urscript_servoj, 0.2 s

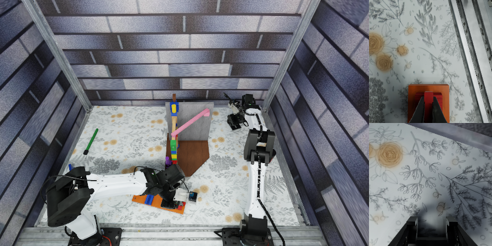R joints -8 150 134 -46 -13 -24, 611 -349 17, 47 17 -87, 34 -94 0, 58. L joints -62 96 55 -27 18 39, 123 -38 45, -11 -47 -88, -97 24 0, 10. Camera -122 -53 875, 64 0 -77, 0 -100 0
servoj([-0.1375, 2.6251, 2.3442, -0.8050, -0.2355, -0.4256]) # right
rq_move(99) # right
servoj([-1.0788, 1.6698, 0.9611, -0.4683, 0.3221, 0.6737]) # left
rq_move(228) # left

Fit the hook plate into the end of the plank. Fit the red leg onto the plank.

rq_move(209) # right
servoj([-1.0840, 1.6640, 0.9500, -0.4513, 0.3004, 0.6204]) # left
rq_move(255) # left
